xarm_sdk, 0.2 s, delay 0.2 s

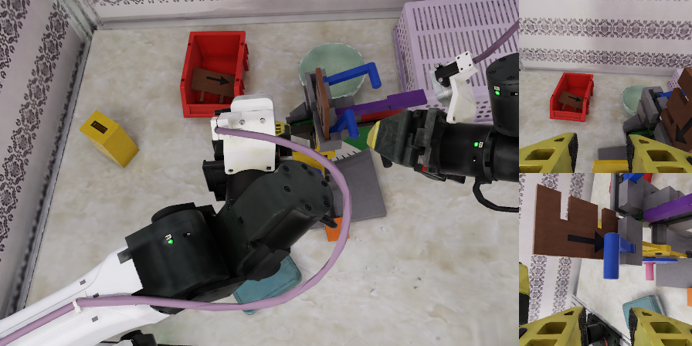R 277 -53 316, 36 77 -52, 15 -60 -79, 28. L 277 102 348, 94 8 -33, 8 -100 -1, 32. Camera -2 15 853, 40 14 -91, 6 -99 -13
right.set_servo_cartesian([276.6, -52.6, 315.5, -123.3, -19.7, -12.7])
right.set_gripper_position(258)
left.set_servo_cartesian([276.9, 101.9, 348.1, -177.6, -70.7, 2.5])
left.set_gripper_position(293)

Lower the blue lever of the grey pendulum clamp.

right.set_servo_cartesian([288.1, -54.5, 318.6, -123.3, -19.6, -15.2])
right.set_gripper_position(255)
